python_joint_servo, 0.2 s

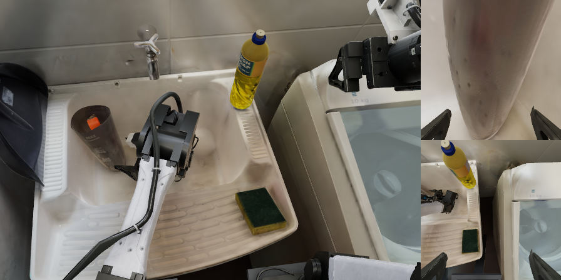R joints -13 77 99 -84 -5 -12, 273 -224 567, 48 -1 -88, 1 -100 2, 92. L joints -19 176 98 -5 -79 -84, 439 202 61, 35 92 -17, 93 -36 2, 92. Camera -18 92 902, 49 -16 -86, -13 -99 11
right.servo_j([-0.218, 1.336, 1.732, -1.475, -0.085, -0.208])
right.gripper.move(0.092)
left.servo_j([-0.338, 3.073, 1.711, -0.093, -1.387, -1.462])
left.gripper.move(0.092)

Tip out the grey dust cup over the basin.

left.servo_j([-0.297, 3.055, 1.639, 0.103, -1.380, -1.222])
